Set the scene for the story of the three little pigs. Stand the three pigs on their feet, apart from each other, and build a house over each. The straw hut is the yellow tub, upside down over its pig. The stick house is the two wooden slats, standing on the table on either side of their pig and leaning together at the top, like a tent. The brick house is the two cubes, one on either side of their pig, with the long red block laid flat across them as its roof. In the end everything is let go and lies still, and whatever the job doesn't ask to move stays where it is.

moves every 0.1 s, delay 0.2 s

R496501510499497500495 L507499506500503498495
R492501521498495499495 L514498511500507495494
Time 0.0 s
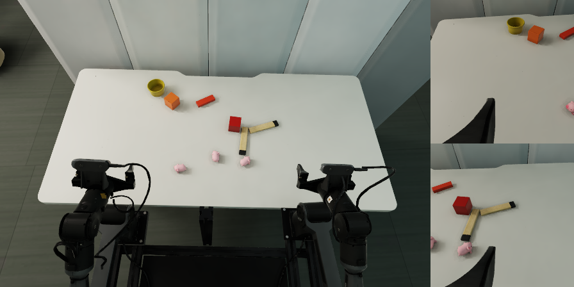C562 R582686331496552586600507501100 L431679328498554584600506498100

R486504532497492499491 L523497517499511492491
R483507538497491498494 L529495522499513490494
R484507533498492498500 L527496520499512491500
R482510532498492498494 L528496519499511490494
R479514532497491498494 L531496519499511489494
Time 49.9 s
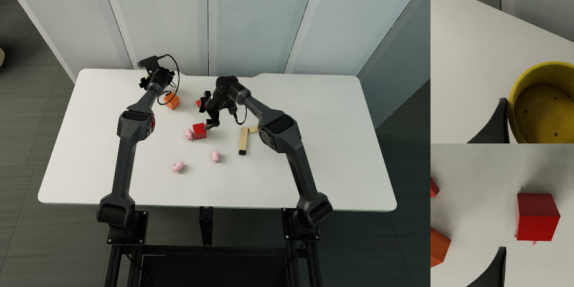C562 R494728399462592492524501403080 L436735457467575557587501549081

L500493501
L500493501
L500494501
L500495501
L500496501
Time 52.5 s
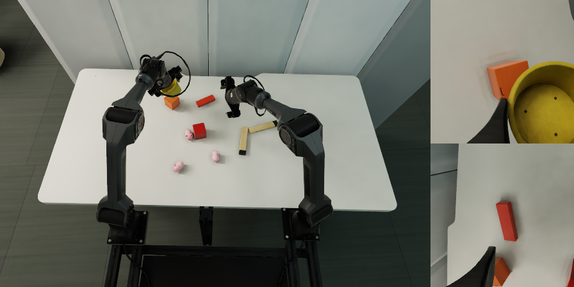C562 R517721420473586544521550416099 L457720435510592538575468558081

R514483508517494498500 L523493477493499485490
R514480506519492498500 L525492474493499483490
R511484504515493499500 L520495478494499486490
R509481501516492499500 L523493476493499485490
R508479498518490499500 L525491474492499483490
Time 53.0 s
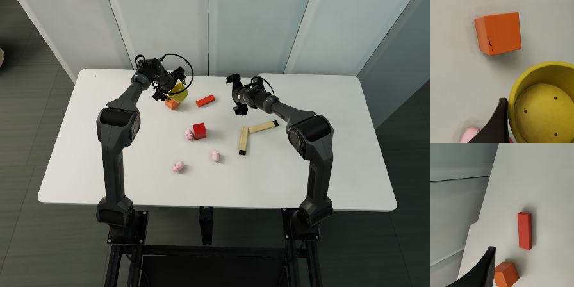C562 R523714423471574561530568432099 L467715425530591530565458563081

R506484497515491499500 L520494478493500487490
R504482494516490500500 L522492477493499485490
R503480489517488500500 L525491474492499483490
R502484491514490499500 L520494479494499486490
R500482486515488500500 L522492477493499485490
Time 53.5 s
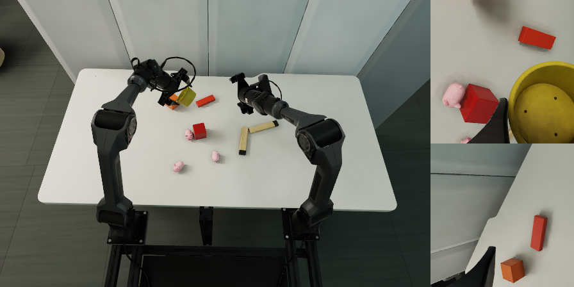C562 R526708421465563570536578448099 L474711418545586523556452567081

R499481481516486500500 L525490474492499483490
R498485483513488501500 L520493479493499487490
R496484478513487502500 L522491477493499485490
R495483472513485503500 L526490473492499483490
R496487476510488502500 L521493477494500486490
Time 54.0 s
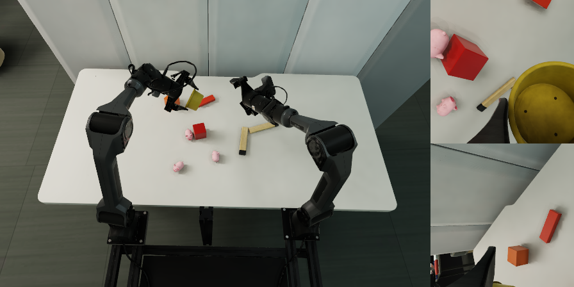C562 R526701415453549574543585471099 L483706409562576518543448573081

R494487471510486503500 L524491477493500485490
R493487465511485504500 L527490474493500483490
R494489469509487504500 L524492477493500486490
R493489466509486504500 L525491476493500485490
R493489462509485504500 L525490475493500484490
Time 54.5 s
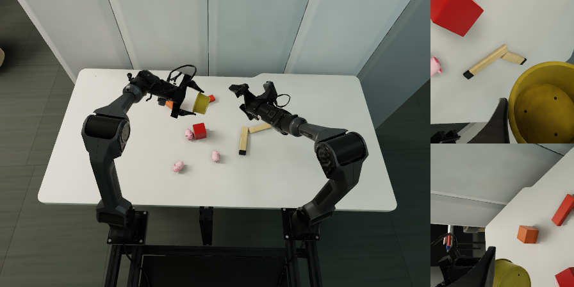C562 R524696405440539570543589488099 L490702401575565514531447579081

R493490462509485504500 L524491476493500485490
R494491462508486504500 L523491477493500486490
R495492465507487504500 L520492480494500488490
R496493468506489504500 L518493481495500489490
R496494473505490503500 L516494483496501491490
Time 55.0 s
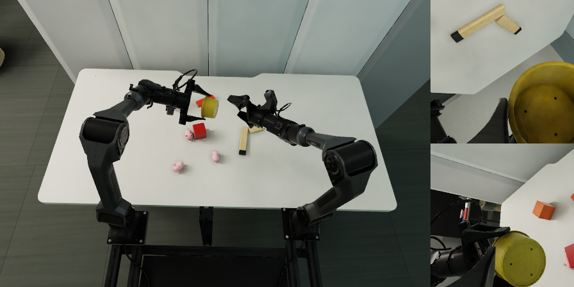C562 R522693391427529562539592504099 L498698393586551511520448583081

R497495481504493503500 L512496487497501493490
R498496484503494502500 L510497489497501495490
R498497485503495502500 L508498490497501495490
R499498485503495502500 L508499489496501495490
R499498485502495502500 L508499489497501495490
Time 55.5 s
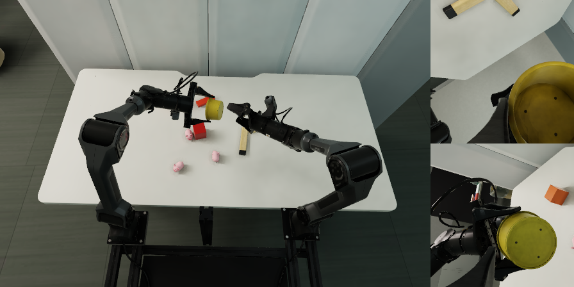C562 R521691383420524555536593512099 L502695390590543511514450585081

R499498486502495502500 L508499490497501496490
R498497487502496502500 L509499490497501496490
R498497487502496502500 L508499490497501496490
R499498490502497502500 L507500491498502497490
R499499492502497502500 L505500492498502498490
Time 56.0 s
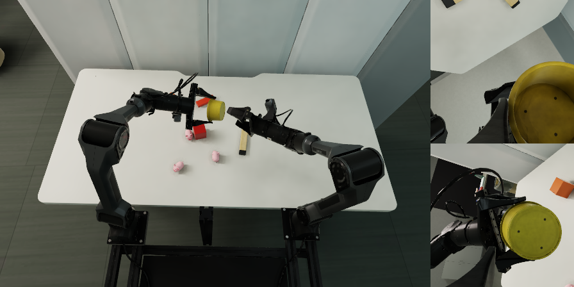C562 R520690379417522552534593515099 L503694388592539510511451586081

R499499494 L505501493498502498490
R499499495 L504501494
R500500496 L504501494
R500500496 L504502494
R500500497 L503502495
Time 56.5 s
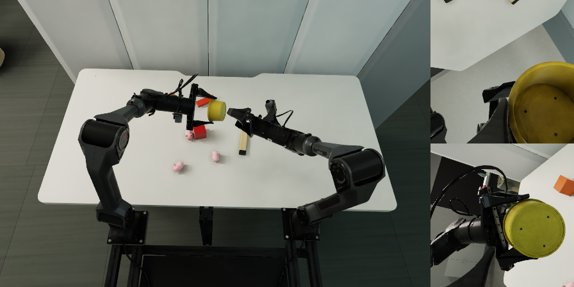C562 R520689378416520551532593516099 L504694387592538510511451586081

L502502497
L501502498
hold
hold
hold
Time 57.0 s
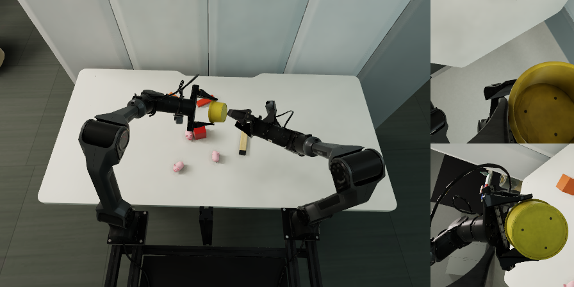C562 R520689377416519550532593517099 L505694386593537508511452587081

hold
R494502504
R488503508
R481504512499500499500
R480502515
R483502514
R486502513
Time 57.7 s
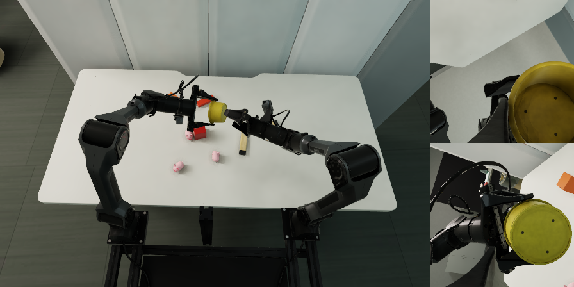C562 R516691379415520549532593517099 L505694386593537508511452587081

R487502511
R488502509
R490502508
R492501507
R492501508
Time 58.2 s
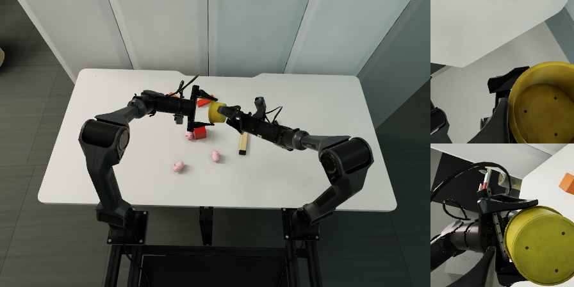C562 R511692382415520549532593517099 L505694386593537508511452587081

R491501508
R492501507
R494501505500502500491
R496500504500501500491
R497500504500501499495
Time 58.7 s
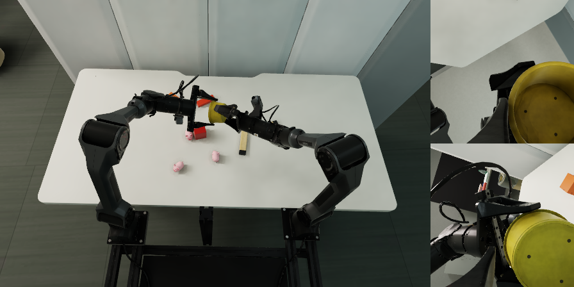C562 R509692384415520549532593517096 L505694386593537508511452587081

R498500504
R498500504
R498500502
hold
hold
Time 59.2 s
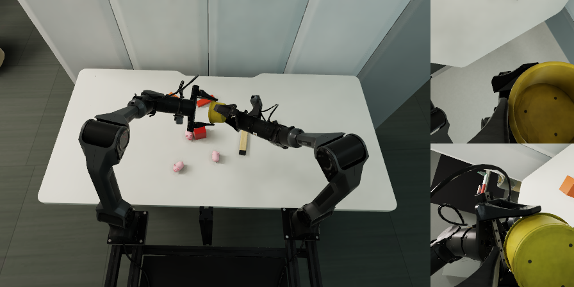C562 R509692385416521550533593517091 L505694386593537508511452587081

R500500501499501501466
R500500501499501501466
R500500500500500501479
R501500500500500500488
R501500500500500500488
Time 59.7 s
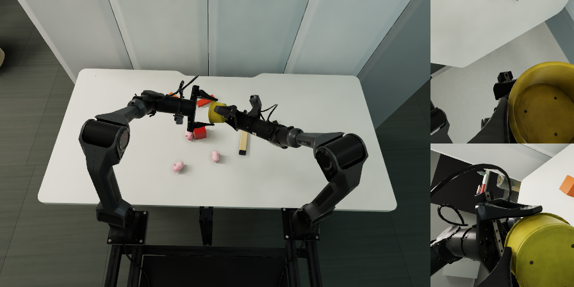C562 R508692385416521550533593517070 L505694386593537508511452587081

R501500500500500500488
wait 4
L500499501500500500520
L500500500500500500520
L500500500500500500514
hold
hold
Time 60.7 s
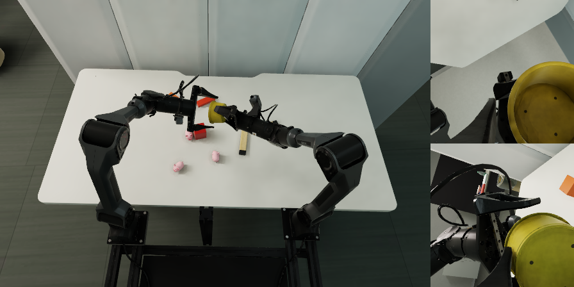C562 R508692385416521550533593517070 L505694386593537508511452587099

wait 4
L495498500
L490496499
L480493500500499500500
L471492500499498501500
R503498498 L463496504498495502495
R507497497 L460500507496492502495
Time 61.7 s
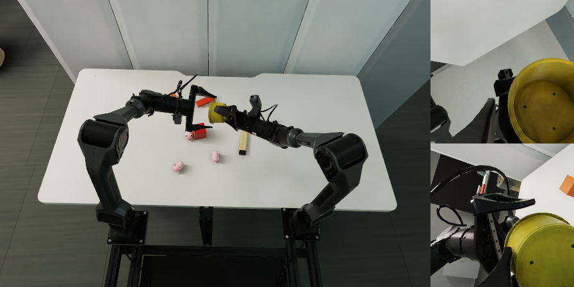C562 R508692385416521550533593517070 L501693386593536508511452587099

R509497498500501498490 L461510513493488502493
R509497500500502497490 L464516518491485502495
R507497501500502497490 L474514515492488502500
R501503508499503493490 L476520519491486503494
R496507516499504490490 L474526524490483503495
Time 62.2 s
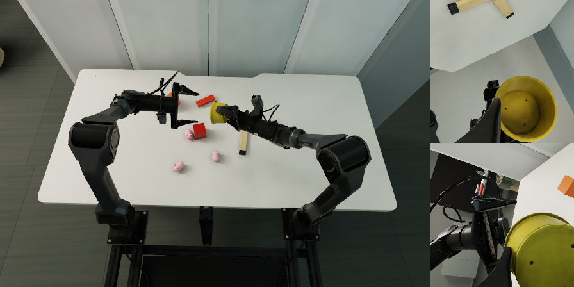C562 R510692384417523550535592517070 L487694391590539518500459591091

R494506517500504490490 L477525522491484503500
R486510520500505488490 L474526524490483503494
R479516523499506485490 L472527526489481503494
R480515521499505486490 L475523523491484502500
R478516520498506485490 L474524525491483502500
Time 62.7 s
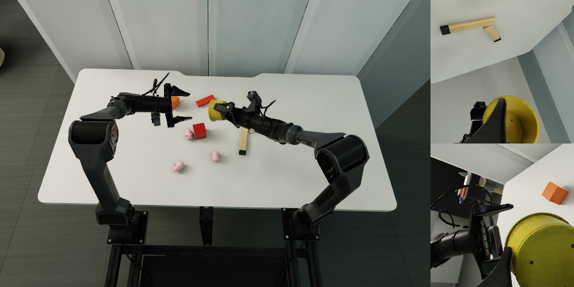C562 R507696390424535554549586513070 L480703398585545529484469594081

R475518519498506483490 L472525527490481502500
R478515515498505485490 L475522525491483503500
R477517510497505484490 L473522526491482503500
R474519507496505483490 L470524528491481503500
R477516504497504486490 L473521525492484502500
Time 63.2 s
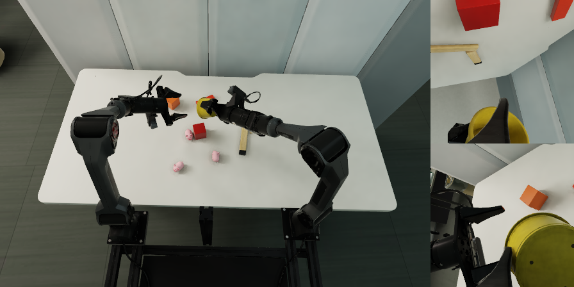C562 R498703397436552557567574507070 L472712406577551539466480592080

R477517498495503485490 L472522526491483502500
R475519493495503483490 L470523527491481503500
R479516492495503485490 L473520523492483503500
R478517485494502484490 L471523524491483503500
R477518481493502483490 L469525526490482503500
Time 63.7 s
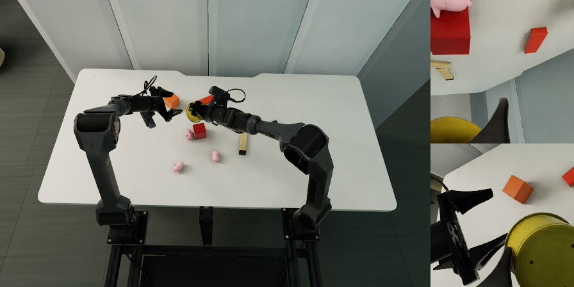C562 R487711396451568555581558500070 L464721415566558548448490585080

R481515483494501486490 L472522522492484503500
R482515476494500485490 L473521521492484504500
R483515471493499485490 L473520521493485504500
R485513472493500486490 L474518520493486503500
R486513467493498485490 L476515517495487503500
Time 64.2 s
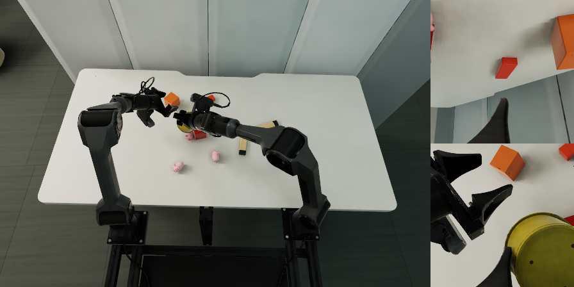C562 R479716389465580549590543495070 L458729423556565552434497575080

R487513464492498485490 L478513515495488503500
R489512465492498485490 L480511514496490503500
R491512462492498485490 L484507510498493502500
R492512460492497485490 L487504506499495502500
R495510465493497487490 L489502504500496502500
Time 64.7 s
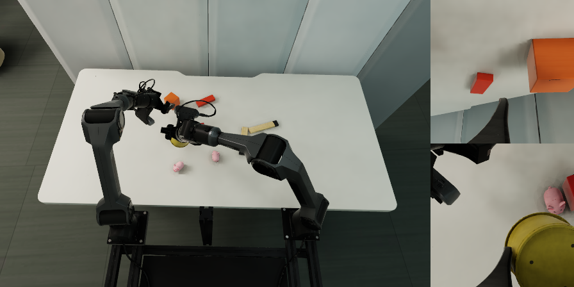C562 R472722374481590539597522494070 L452734428548570553425501566080

R496512465493497487490 L490501504501497502500
R498514466493497487490 L490501504501497502500
R499519473494498489490 L490501504501497502500
R501523479495499490490 L492501503
R501525489497500493490 L495500502
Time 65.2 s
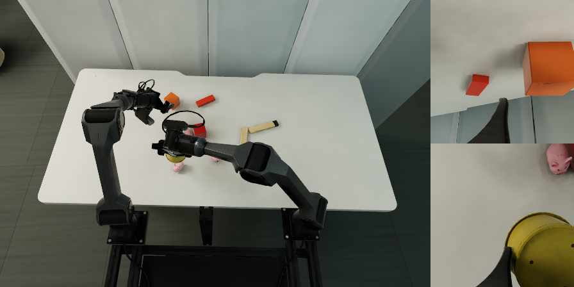C562 R468727362493595531600508497070 L451735428546570554424501565080

R502526494498501495490 L498500501
R502523497499501497490
R500521498
R500514499
R501514499
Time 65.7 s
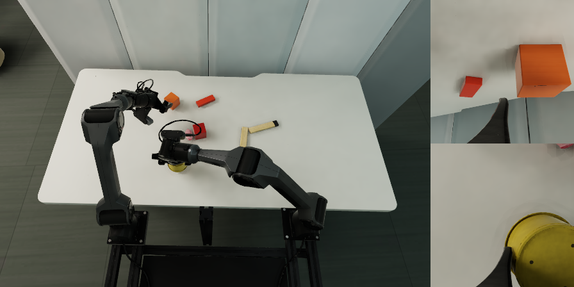C562 R469738358501596527600500498070 L450735429545571555422500563080

R502514499
R502512500
R502512500
R502511500
R502510500
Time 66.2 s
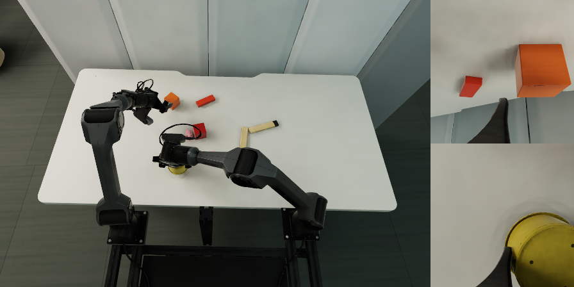C562 R469743358500597526600500498070 L450735429545571555422500563080

R502508500
R502508501
R502509501
R502507500
R503505500
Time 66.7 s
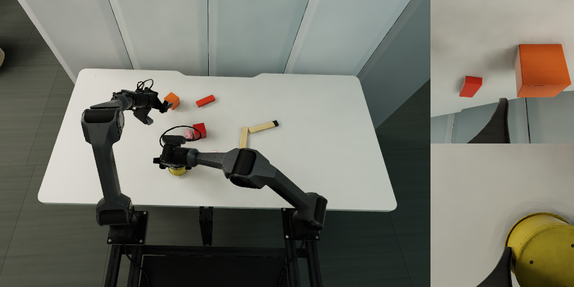C562 R468746358500596526600500498070 L450735429545571555422500563080

R503503501
R502502500
R502501501
R502501501
R502501500
hold
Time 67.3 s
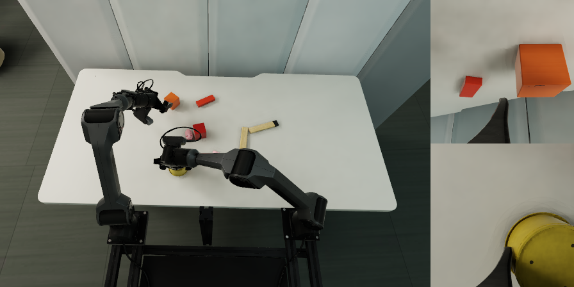C562 R469747358500596526600500498070 L450735429545571555422500563080

hold
hold
hold
R500501499500500500531 L504507506
R500501500500500500531 L508514512
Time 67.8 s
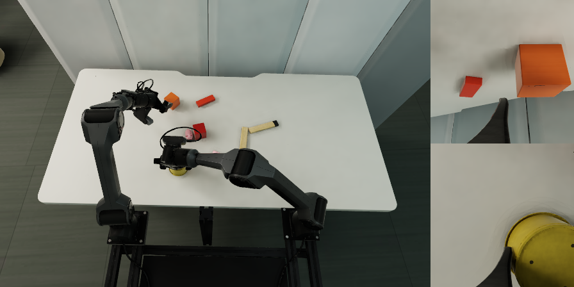C562 R469747358501596527600500498070 L450735429545571555422500563080

R500500500500500500522 L512520518
L516523520
R500496499 L519522518
R500491498 L518519516
R500483497 L514514513
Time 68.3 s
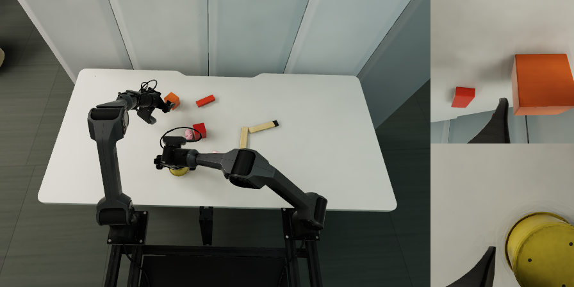C562 R469747358501596527600500498099 L452742435544571555422499563080

R500474495 L511509510
R500464494 L508504506500500499490
R499458493 L505501503500500500490
R498458493 L504499501500501500495
R498461493500499503500 L504499500
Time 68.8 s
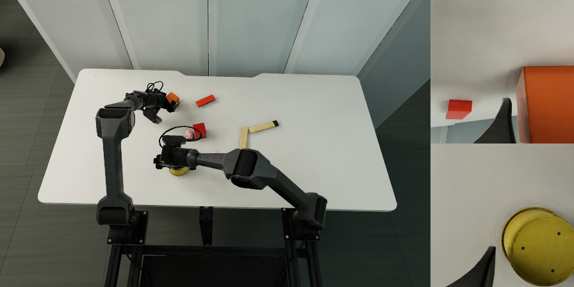C562 R470740356503596527600498497099 L455748439544571555422499563071

R498473495 L505499500
R498483497 L505499500
R498490498 L504499500499500500466
R499493498 L503500499499500500466
R499493498 L502500499500500500480
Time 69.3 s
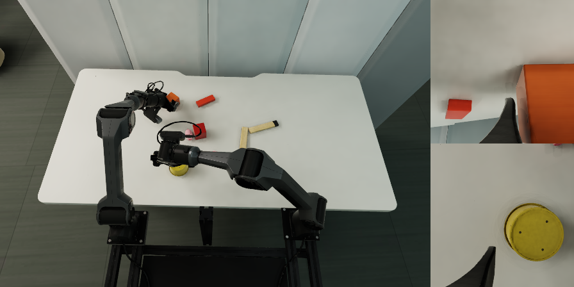C562 R469732355501596528600500497099 L456747439544571555422499563058

R498493499 L500500500500500500488
R499493499 L500500500500500500488
R499495500 L500500500500500500488
R499496500
R499498500
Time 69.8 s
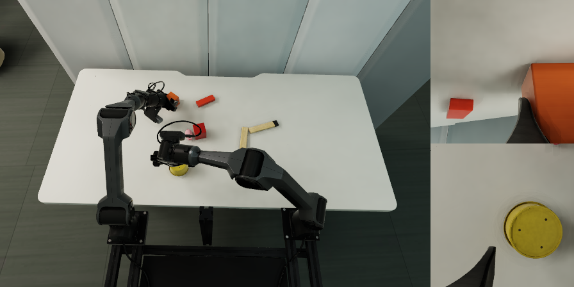C562 R469731354500596527600500498099 L456747439544571555422500563050

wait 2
L500494500
L500488500
L501481500
L501476500
L501473501
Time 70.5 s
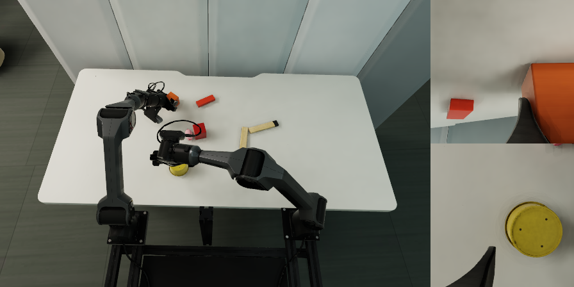C562 R469730354500596527600501498099 L456747439544572554422499563050

L502478500
L503481499
L503483499
L502483499
L502483499
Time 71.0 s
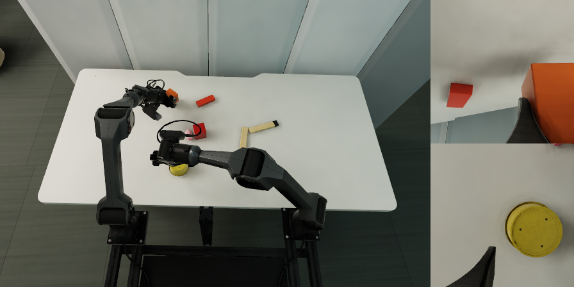C562 R469730354500596527600501498099 L456741439543572555422499563050

L502482499
L502482499
L502485500
L502488500
L502490500
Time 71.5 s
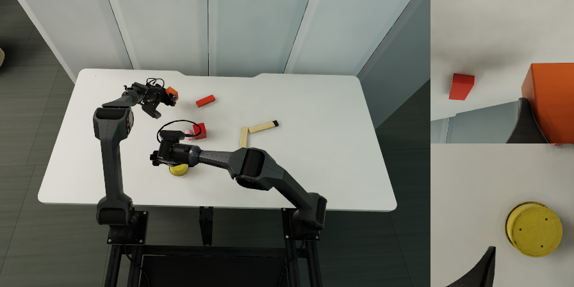C562 R469730354500596527600501498099 L456738439543572554422499563050

L502491500
L502490500
L502491500
L501492500
L500495500
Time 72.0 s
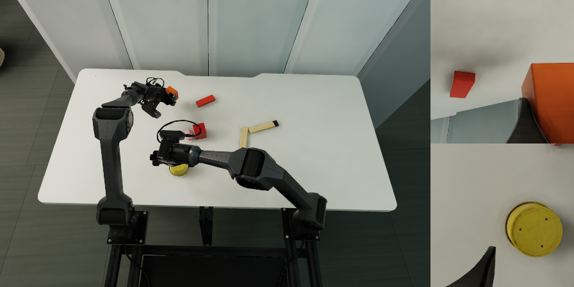C562 R469730354500596527600501498099 L456736439544572555422499563050

hold
hold
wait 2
R501501511501496501495
R502501521502493502495
R504502533504488503492
